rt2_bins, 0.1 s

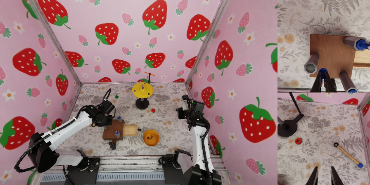R 290 -347 207, 75 7 -66, 10 -100 0, 23. L 227 166 150, 26 1 -97, 3 -100 -1, 9. Camera -126 -56 898, 64 0 -77, -1 -100 -1

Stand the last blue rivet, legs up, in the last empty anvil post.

0 128 128 128 128 128 128 191 128 131 126 129 128 128 238
